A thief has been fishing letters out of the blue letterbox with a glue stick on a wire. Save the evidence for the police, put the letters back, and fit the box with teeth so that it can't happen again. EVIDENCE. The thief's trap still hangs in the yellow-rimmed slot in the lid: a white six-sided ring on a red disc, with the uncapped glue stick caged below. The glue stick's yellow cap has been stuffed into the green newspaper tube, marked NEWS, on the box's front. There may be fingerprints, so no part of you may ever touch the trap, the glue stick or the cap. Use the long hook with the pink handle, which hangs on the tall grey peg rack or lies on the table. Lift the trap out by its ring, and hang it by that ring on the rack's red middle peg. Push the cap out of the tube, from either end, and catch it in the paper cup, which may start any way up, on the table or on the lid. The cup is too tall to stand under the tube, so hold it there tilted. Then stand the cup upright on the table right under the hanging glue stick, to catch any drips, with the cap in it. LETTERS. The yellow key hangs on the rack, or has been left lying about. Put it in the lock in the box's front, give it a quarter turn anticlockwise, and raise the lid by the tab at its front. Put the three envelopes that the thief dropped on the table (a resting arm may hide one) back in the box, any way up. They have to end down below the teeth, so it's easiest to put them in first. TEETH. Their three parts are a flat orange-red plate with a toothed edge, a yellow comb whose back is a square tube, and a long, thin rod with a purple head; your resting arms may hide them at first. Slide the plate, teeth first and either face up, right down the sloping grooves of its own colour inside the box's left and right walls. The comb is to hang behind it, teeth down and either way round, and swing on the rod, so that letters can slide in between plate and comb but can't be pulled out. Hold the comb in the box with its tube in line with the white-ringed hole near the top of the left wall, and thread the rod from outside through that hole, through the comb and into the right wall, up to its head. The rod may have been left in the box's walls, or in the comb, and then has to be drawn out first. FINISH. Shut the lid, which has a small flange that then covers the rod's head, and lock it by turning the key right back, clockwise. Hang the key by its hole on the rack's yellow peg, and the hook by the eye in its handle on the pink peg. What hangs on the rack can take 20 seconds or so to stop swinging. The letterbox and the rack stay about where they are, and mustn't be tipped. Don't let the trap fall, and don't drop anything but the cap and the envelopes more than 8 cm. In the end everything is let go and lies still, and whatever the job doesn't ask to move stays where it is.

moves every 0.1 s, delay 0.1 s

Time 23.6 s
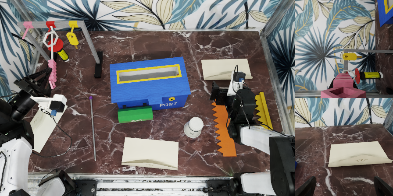C567 R579695348502540592600504496096 L426647335551502586502600496022

L500505502504499503490
L500507502504499503490
L499507502504499503490
L499507502504499503490
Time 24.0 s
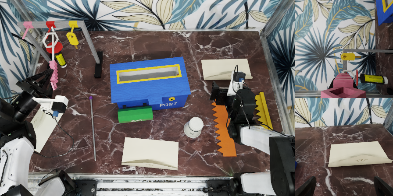C567 R579695348502540592600504496096 L426649335551501586501600498022

L498506501503499502490
L498506501503499502490
L497507501503500502490
L496508501502500502490
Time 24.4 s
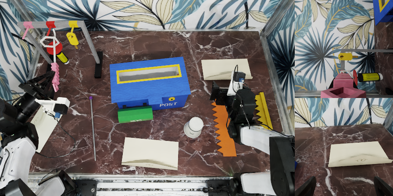C567 R579695348502540592600504496096 L426653335551501586501600499022

L495508501
L493508500
L491509500501499501490
L493506499
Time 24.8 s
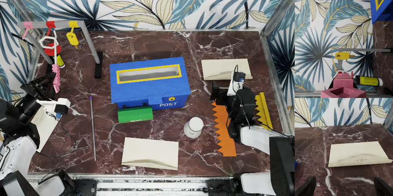C567 R579695348502540592600504496096 L425656336551501586501600498022

L496501499
L498498499
L498499499
L498499499
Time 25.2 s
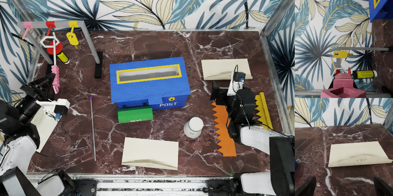C567 R579695348502540592600504496096 L424657336551501586501600498022

L498499499
L498500499
hold
hold
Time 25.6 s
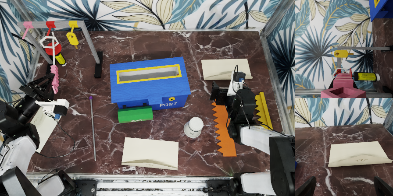C567 R579695348502540592600504496096 L424657336551501586500600499022

hold
hold
hold
hold
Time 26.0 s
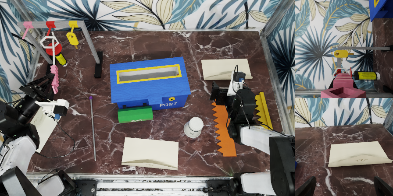C567 R579695348502540592600504496096 L424657336551501586500600499022

hold
hold
hold
hold
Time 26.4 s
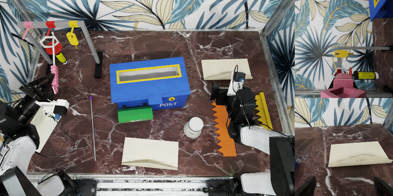C567 R579695348502540592600504496096 L424657336551501586500600499022

hold
hold
hold
hold
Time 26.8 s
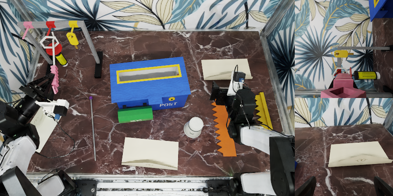C567 R579695348502540592600504496096 L424657336551501586500600499022

hold
hold
hold
hold
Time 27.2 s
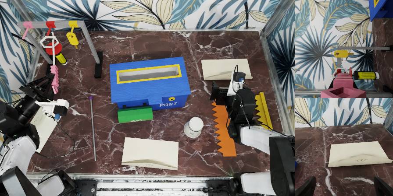C567 R579695348502540592600504496096 L424657336551501586500600499022

hold
hold
hold
hold
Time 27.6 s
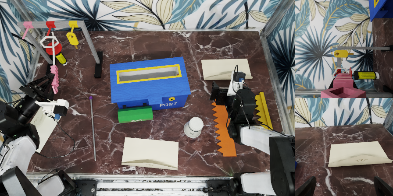C567 R579695348502540592600504496096 L424657336551501586500600499022

hold
hold
hold
hold
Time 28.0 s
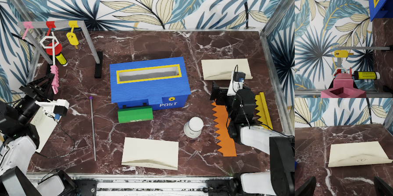C567 R579695348502540592600504496096 L424657336551501586500600499022

hold
hold
hold
hold
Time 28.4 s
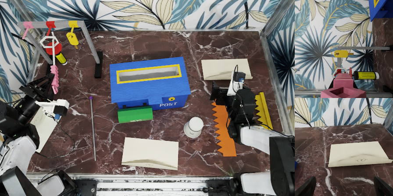C567 R579695348502540592600504496096 L424657336551501586500600499022

hold
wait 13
L500499497
L501498493499501499490
L501496490
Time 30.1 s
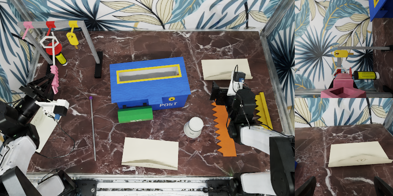C567 R579695348502540592600504496096 L423657336550501586500600499022

L503493487
L504492486
L504493486
L504495486
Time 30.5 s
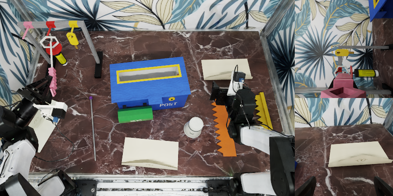C567 R579695348502540592600504496096 L423656332550501587500600499022

L504496486
L504496486500501499490
L503496487
L503496490
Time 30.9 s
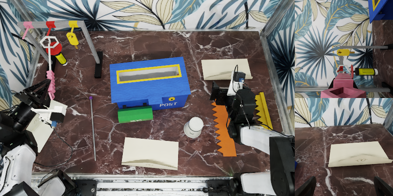C567 R579695348502540592600504496096 L423655329550501587499600500022

L503497494
L503498497
L503499497
L503499497
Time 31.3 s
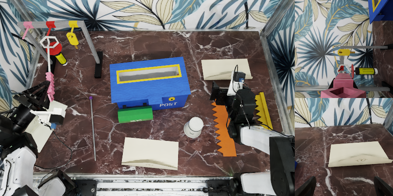C567 R579695348502540592600504496096 L422654327550500587499600500022

L503499498
L502498498
L502498499
hold
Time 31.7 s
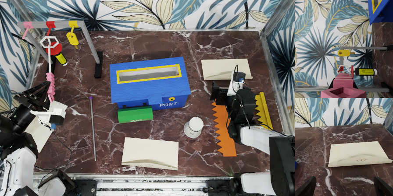C567 R579695348502540592600504496096 L423654327550500586500600499022

hold
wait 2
L497499500500499500490
L495498500499498500490
L495495500
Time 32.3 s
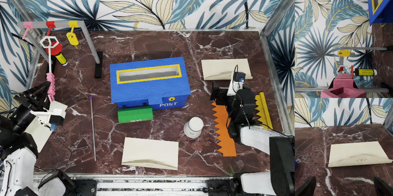C567 R579695348502540592600504496096 L423654327550501586501600499022

L496491500
L496487501
L496484501
L497484501
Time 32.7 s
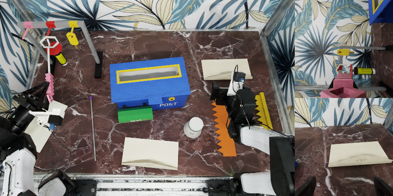C567 R579695348502540592600504496096 L422653326549502587502600497022

L498484501
L498485501
L498484502
L498484501
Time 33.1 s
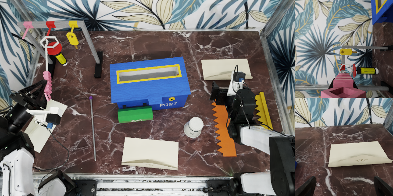C567 R579695348502540592600504496096 L422650326549502587502600497022

L498483501
L500483502
L501484503502501502490
L501484504
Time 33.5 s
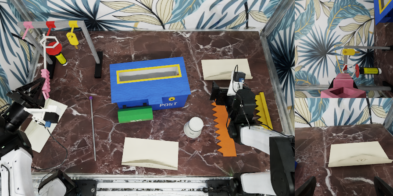C567 R579695348502540592600504496096 L422647327549502587502600497022

L502484504
L502483505503502502490
L502482506504502503490
L503484506504502503490
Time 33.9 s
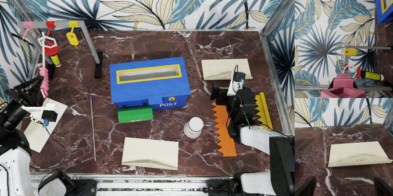C567 R579695348502540592600504496096 L422645327549502587503600496022

L502487505503502503490
L501489504503501503490
L501491504503501503490
L501491503503501503490
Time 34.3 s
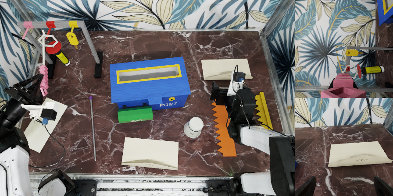C567 R579695348502540592600504496096 L422644328550502586503600497022

L501491503503501503490
L501491503503500503490
L501494502503500502490
L500497501
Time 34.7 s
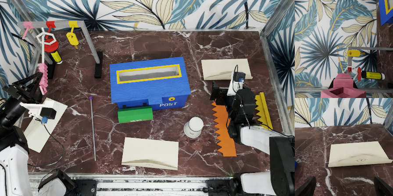C567 R579695348502540592600504496096 L423642328551501586501600498022

hold
hold
hold
hold
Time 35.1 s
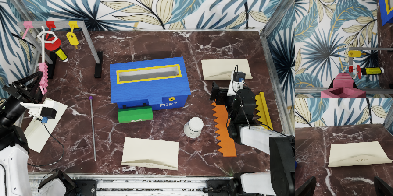C567 R579695348502540592600504496096 L423641328552500586500600499022

hold
hold
L499502500
L499502500
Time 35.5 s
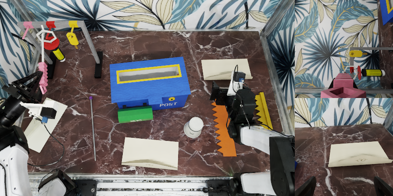C567 R579695348502540592600504496096 L423641328552500586500600500022

L500503500
L500503500
L500503500
L499503500
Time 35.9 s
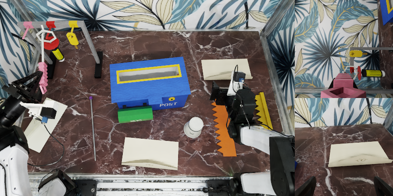C567 R579695348502540592600504496096 L423641328552500586500600500022

L500503500
L500502500
hold
hold
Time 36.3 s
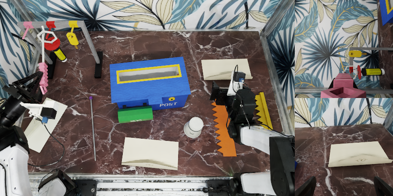C567 R579695348502540592600504496096 L423641328552500586500600500022

hold
hold
hold
hold
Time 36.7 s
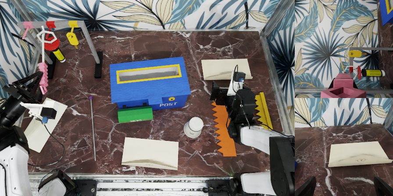C567 R579695348502540592600504496096 L423641328551500586500600500022

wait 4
L499500504500501501490
L499500509501502502490
L498500513502503502490
L500496514503503503490
L502492514505504504490
L503492513504504504490
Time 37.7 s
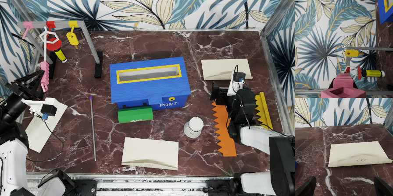C567 R579695348502540592600504496096 L422645332553501585502600497022

L503495510504504504490
L503497506505503504490
L503499503505502504490
L503502502505502503490
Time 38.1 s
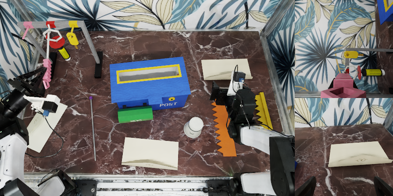C567 R579695348502540592600504496096 L422646335555501583501600498022

L503506501504502503490
L502509500503501502490
L503509500502501502490
L503510500
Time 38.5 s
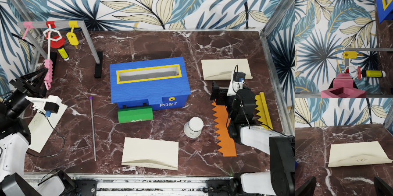C567 R579695348502540592600504496096 L422648335555500583500600500022

L501512500
L498514500
L497514500501500501490
L498514500
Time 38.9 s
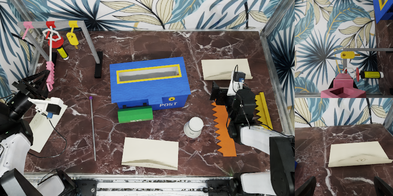C567 R579695348502540592600504496096 L423651335556500583499600501022

L497515500499499500490
L495515500
L495511500
L495507500
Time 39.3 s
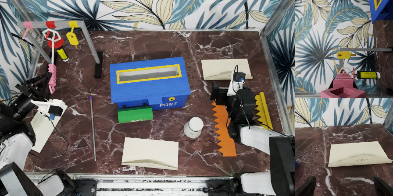C567 R579695348502540592600504496096 L422655335556500583500600500022

L496503500
L497503499
L497503499
L497504499
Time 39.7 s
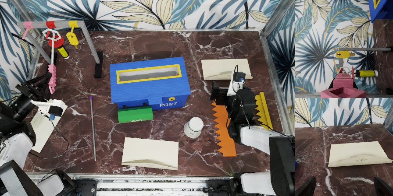C567 R579695348502540592600504496096 L422656335555500583499600501022

L498503500
L500503500
hold
hold
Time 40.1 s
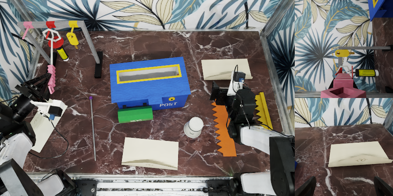C567 R579695348502540592600504496096 L421656336555500584499600500022

hold
hold
hold
hold
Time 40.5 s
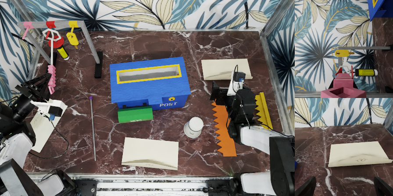C567 R579695348502540592600504496096 L421656335555500584499600500022

hold
hold
hold
hold
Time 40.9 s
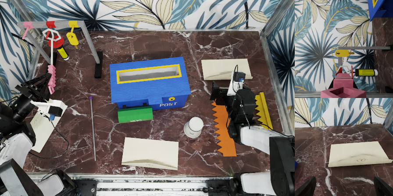C567 R579695348502540592600504496096 L421656335555500584499600500022

hold
hold
hold
hold
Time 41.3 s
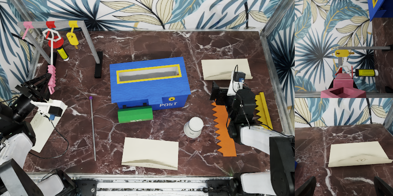C567 R579695348502540592600504496096 L421656335555500584499600500022

hold
hold
hold
hold
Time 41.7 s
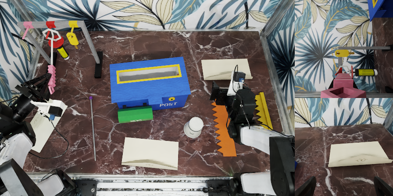C567 R579695348502540592600504496096 L421656335555500584499600500022

hold
hold
hold
hold
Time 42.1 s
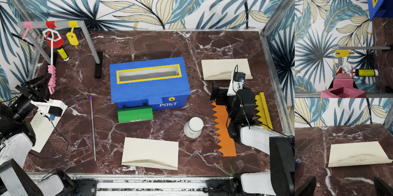C567 R579695348502540592600504496096 L421656335555500584499600500022

hold
hold
hold
hold
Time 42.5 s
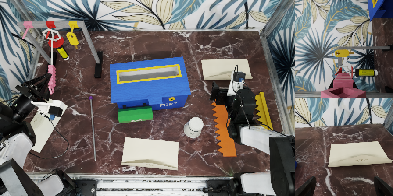C567 R579695348502540592600504496096 L421656335555500584499600500022

hold
hold
hold
hold
hold
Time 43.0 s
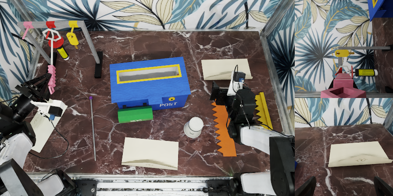C567 R579695348502540592600504496096 L421656335555500584499600500022

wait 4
L500501496499499499490
L501502492
L502502489499498499490
L502498488
L501496488
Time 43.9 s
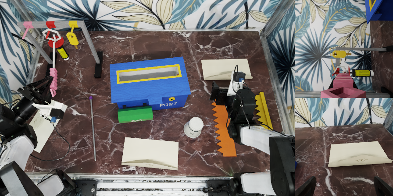C567 R579695348502540592600504496096 L422658333554501584500600498022

L500497489500497500490
L500498489
L501498488501497501490
L499498492
